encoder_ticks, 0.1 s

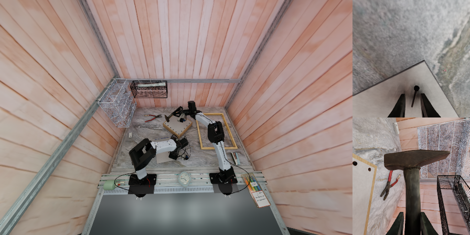R joints 22 141 119 -5 -63 -108, 509 66 172, 4 98 -21, 12 20 97, 21. L joints -56 101 60 -50 -4 54, 171 71 15, 4 7 -100, -94 34 -2, 19. Camera -114 66 878, 63 -2 -77, -2 -100 1
2296,3654,3405,1992,1336,819,21,1414,3199,2732,1474,2000,2658,19

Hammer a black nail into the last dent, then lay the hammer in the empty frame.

2296,3654,3405,1992,1336,819,0,1416,3205,2729,1473,2002,2660,0
